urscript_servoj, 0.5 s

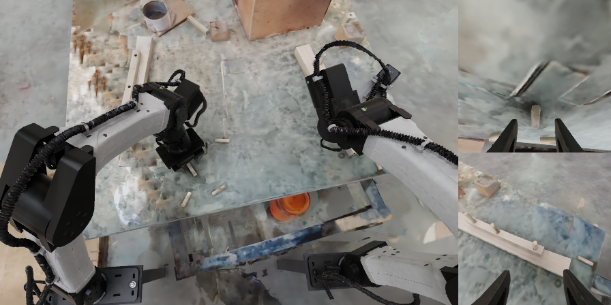R joints 20 83 61 -43 50 58, 342 -313 177, 52 -62 -59, -77 -64 0, 56. L joints -32 116 81 -60 14 -63, 277 80 25, -20 -16 -97, 53 -85 3, 39. Camera 42 14 708, 36 -5 -93, -6 -100 4
servoj([0.3483, 1.4561, 1.0732, -0.7513, 0.8644, 1.0150]) # right
rq_move(104) # right
servoj([-0.5555, 2.0288, 1.4202, -1.0500, 0.2383, -1.1046]) # left
rq_move(150) # left

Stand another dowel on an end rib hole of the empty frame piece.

rq_move(102) # right
servoj([-0.5558, 2.0593, 1.4248, -1.0404, 0.2317, -1.1055]) # left
rq_move(152) # left
